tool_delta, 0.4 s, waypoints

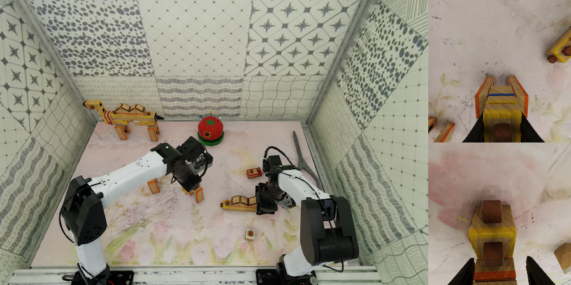R 171 830 356, -26 97 -1, -7 -3 -100, 56. L -83 752 411, 20 97 16, 64 0 -77, 31. Camera 869, 0 77 63, 100 0 0

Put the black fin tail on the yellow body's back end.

R497495508503500499496 L500500501500500500469
